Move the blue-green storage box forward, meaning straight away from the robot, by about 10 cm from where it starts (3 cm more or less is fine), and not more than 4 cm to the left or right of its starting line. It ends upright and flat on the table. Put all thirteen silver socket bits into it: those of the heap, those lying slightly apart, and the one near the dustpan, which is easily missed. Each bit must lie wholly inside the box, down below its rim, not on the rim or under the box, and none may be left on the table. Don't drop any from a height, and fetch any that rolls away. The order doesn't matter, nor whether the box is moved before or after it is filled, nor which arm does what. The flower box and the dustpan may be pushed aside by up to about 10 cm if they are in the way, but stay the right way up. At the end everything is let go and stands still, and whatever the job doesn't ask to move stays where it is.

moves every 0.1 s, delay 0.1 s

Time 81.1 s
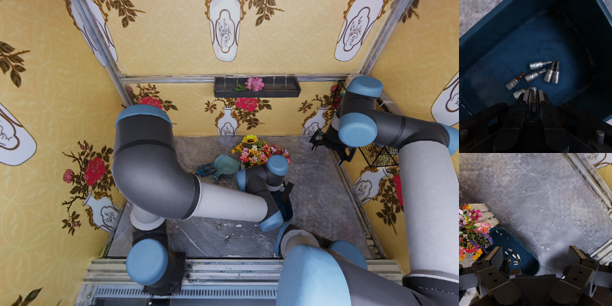C551 R589645362501600499575499434085 L542713350500600500446500416010

L499490500500500500516
L499484500500500500506
L500479500
L500476500
L499474500
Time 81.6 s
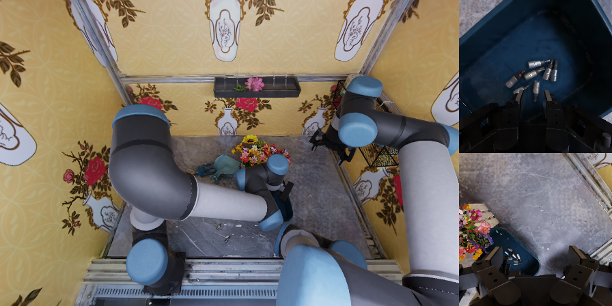C551 R589645362501600499575499434085 L541710350499600500446500416025

L499473501
L497473501
L496473501
L495473501
L496478501
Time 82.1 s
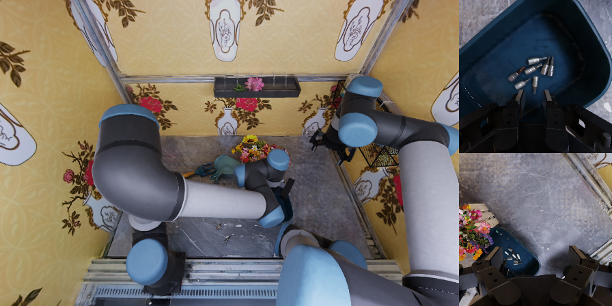C551 R589645362501600499575499434085 L540704350499600500446500416025

L497484501
L499489501
L500492501
L500494501
L500495501
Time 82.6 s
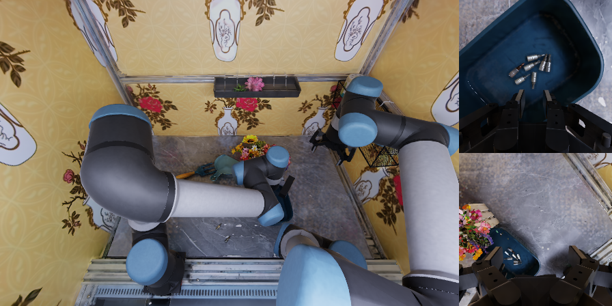C551 R589645362501600499575499434085 L539700350499600500446500416025

L500496501
L501497501
hold
hold
hold
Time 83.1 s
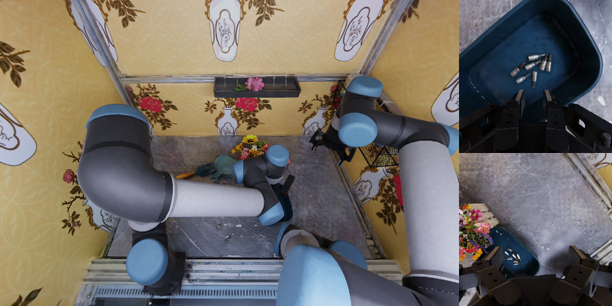C551 R589645362501600499575499434085 L539699350500600500446500416025

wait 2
L494502501500501500500
L480503505500504500500
L458505510500508500500
L432508514500512500500
L408511515500516500500
L388514513500520500500
